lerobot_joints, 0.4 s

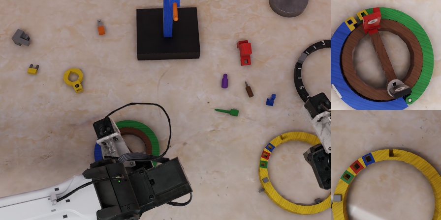R joints -2 53 41 -56 -11 -26, 203 -281 131, 38 18 -91, 43 -90 0, 24. L joints -68 89 56 -47 -30 -88, 186 67 95, 53 6 -85, 34 -93 15, 0. Camera -6 -1 845, 39 0 -92, 0 -100 0
{"right_j1.pos": -1.9, "right_j2.pos": 53.5, "right_j3.pos": 40.8, "right_j4.pos": -55.6, "right_j5.pos": -11.3, "right_j6.pos": -26.0, "right_grip.pos": 26, "left_j1.pos": -68.4, "left_j2.pos": 89.2, "left_j3.pos": 55.9, "left_j4.pos": -47.0, "left_j5.pos": -30.3, "left_j6.pos": -87.8, "left_grip.pos": 0}

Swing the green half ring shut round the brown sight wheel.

{"right_j1.pos": -1.9, "right_j2.pos": 53.5, "right_j3.pos": 40.8, "right_j4.pos": -55.6, "right_j5.pos": -11.3, "right_j6.pos": -26.0, "right_grip.pos": 24, "left_j1.pos": -58.6, "left_j2.pos": 107.6, "left_j3.pos": 74.1, "left_j4.pos": -52.9, "left_j5.pos": -23.7, "left_j6.pos": -89.4, "left_grip.pos": 0}
